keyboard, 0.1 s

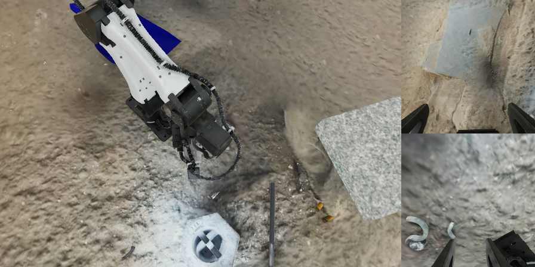R -21 698 253, -1 100 -1, -100 -1 -6, 36. L 219 464 -416, -34 89 -30, -68 -1 74, 94. Camera 772, 0 92 39, 100 0 0

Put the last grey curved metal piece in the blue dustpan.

R> d5 f8 w11 q1
